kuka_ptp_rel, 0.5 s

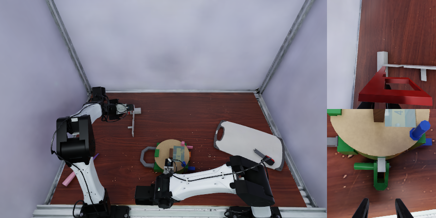R joints 86 113 80 -61 31 92, 103 40 72, 49 -8 -87, -9 -100 5, 35. L joints 8 110 77 -19 33 91, 488 278 119, 57 -47 -67, -79 -8 -61, 17. Camera -155 47 862, 66 2 -75, 1 -100 -2

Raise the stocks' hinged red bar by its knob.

R: GRIP(34.0)
L: PTP_REL {A1 -0.09, A2 3.19, A3 7.46, A4 -8.23, A5 -0.21, A6 0.06}
L: GRIP(15.5)
